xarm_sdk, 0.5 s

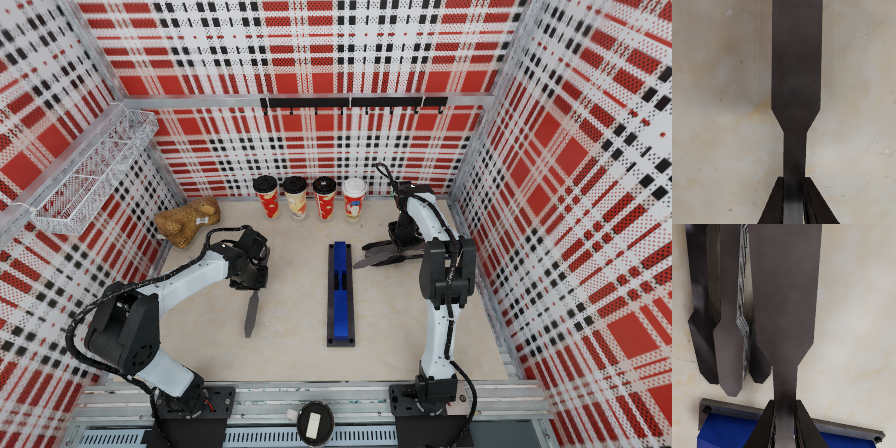R 406 -275 112, -2 1 -100, -96 -29 1, 14. L 307 181 77, 25 -2 -97, -3 -100 1, 14. Camera -131 -67 883, 64 0 -76, -1 -100 -1
right.set_servo_cartesian([406.3, -275.1, 111.7, 179.3, 0.8, -72.9])
right.set_gripper_position(126)
left.set_servo_cartesian([307.1, 180.7, 77.5, 179.5, -14.6, -1.3])
left.set_gripper_position(125)

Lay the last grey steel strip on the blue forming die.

right.set_servo_cartesian([406.1, -281.1, 114.3, 179.1, 0.3, -74.4])
right.set_gripper_position(0)
left.set_servo_cartesian([313.3, 180.1, 87.5, 180.1, -16.3, -0.5])
left.set_gripper_position(0)
